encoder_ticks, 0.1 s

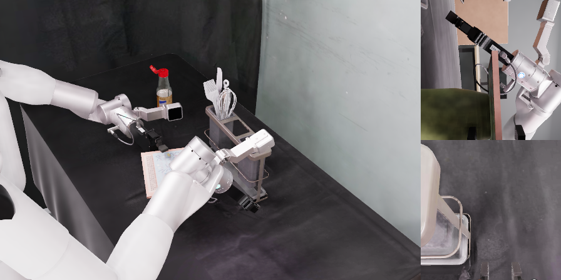R joints 30 16 -34 -88 74 49 -62, 559 -143 57, 62 -3 -78, -5 -100 -1, 25. L joints -39 39 63 -63 -107 54 -46, 427 55 121, 9 -100 0, 0 0 100, 42. Camera 0 -828 931, 43 66 -61, 85 -53 1
2386,2233,1658,1051,2884,2609,1341,25,1606,2490,2764,1327,832,2662,1527,42

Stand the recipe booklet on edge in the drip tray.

2386,2233,1658,1051,2884,2609,1341,24,1606,2491,2764,1327,832,2661,1527,38
